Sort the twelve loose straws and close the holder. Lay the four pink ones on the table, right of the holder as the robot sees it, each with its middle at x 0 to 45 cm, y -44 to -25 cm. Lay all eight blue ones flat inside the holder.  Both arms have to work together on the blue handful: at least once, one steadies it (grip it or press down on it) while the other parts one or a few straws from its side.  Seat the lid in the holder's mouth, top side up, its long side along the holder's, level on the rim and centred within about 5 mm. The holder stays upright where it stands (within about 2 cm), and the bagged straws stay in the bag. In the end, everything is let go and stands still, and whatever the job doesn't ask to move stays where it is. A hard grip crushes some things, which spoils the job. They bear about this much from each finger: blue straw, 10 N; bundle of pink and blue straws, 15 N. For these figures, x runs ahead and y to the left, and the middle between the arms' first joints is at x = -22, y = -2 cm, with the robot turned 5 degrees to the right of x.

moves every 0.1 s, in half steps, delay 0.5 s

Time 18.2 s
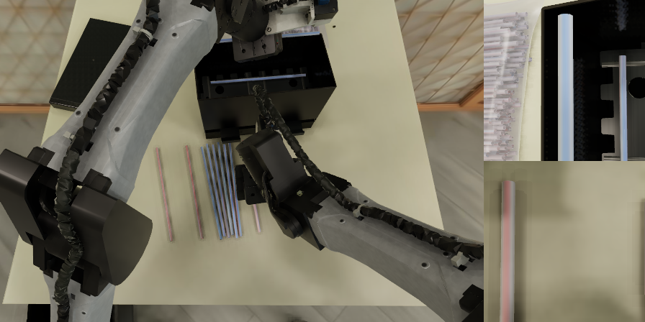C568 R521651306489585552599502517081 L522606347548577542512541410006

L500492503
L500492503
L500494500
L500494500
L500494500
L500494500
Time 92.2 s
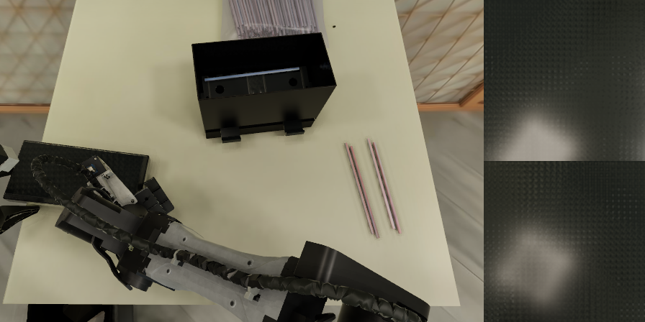C568 R457649290464579550580499560091 L413646293553576538562497421091

R434402492507482532500 L549462486497504482500
R432402493506482535500 L548462487497504482500
R432402493506482535500 L548462487497504482500
R434408492507482532500 L549468486494504482500
R435416493507482532500 L549474486493504480500
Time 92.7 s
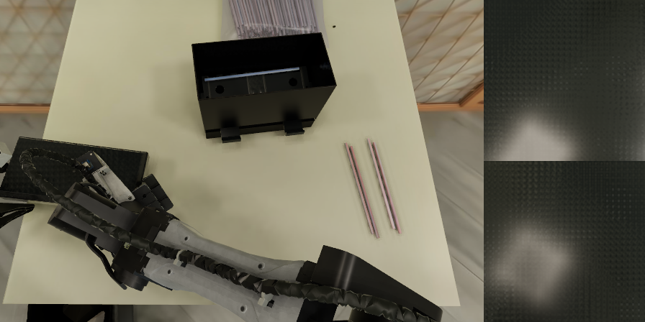C568 R458646290465579550580498560091 L414642292554576537561495421091

R435420493505482531500 L549476486493504480500
R435420493507482532500 L549476486492504479500
R435420493507484532500 L549476486492504479500
R437416492507484532500 L551470485493504480500
R438410494507484532500 L551464485493504480500
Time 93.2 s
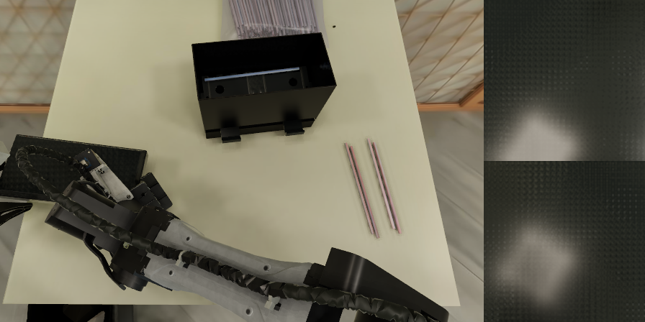C568 R457644290464579550580498560091 L414641293553576538561497421091

R442392493507482532500 L555446484493504480500
R445378493507482532500 L558432484492504479500
R455358496507480532500 L565410484493502478500
R462348496505480531500 L572398484493500478500
R479336498504474529500 L589382479492494476500
R490332500505470526500 L601370478491492474500
R508334501503464525500 L616366479493486473500
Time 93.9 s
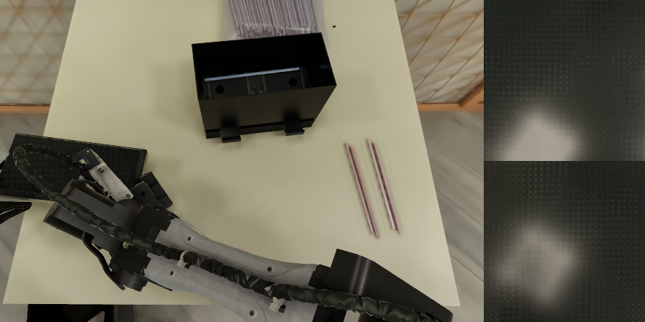C568 R458642290464579550580498561091 L414639293552576538561498421091

R517342500505458524500 L626368479491484472500
R532362499503454520500 L638380482493482470500
R538376501503452520500 L645392487493482468500
R545394507502456519500 L650408498493486468500
R549408509502458519500 L652422507493490470500
